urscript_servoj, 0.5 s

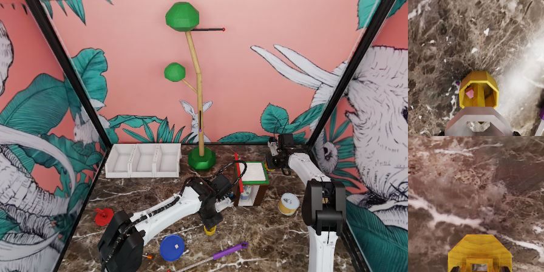R joints -2 131 108 -37 -4 -8, 564 -307 67, 49 6 -87, 13 -99 0, 29. L joints -47 112 94 -64 1 11, 271 2 104, 8 -11 -99, -86 -52 -1, 45. Camera -48 15 882, 70 1 -71, 0 -100 -1
servoj([-0.0263, 2.2839, 1.8819, -0.6432, -0.0735, -0.1419]) # right
rq_move(174) # right
servoj([-0.8267, 1.9631, 1.6407, -1.1107, 0.0125, 0.1985]) # left
rq_move(128) # left

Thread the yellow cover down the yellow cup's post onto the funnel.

rq_move(255) # right
servoj([-0.8266, 1.9941, 1.5136, -0.9516, 0.0127, 0.1986]) # left
rq_move(255) # left
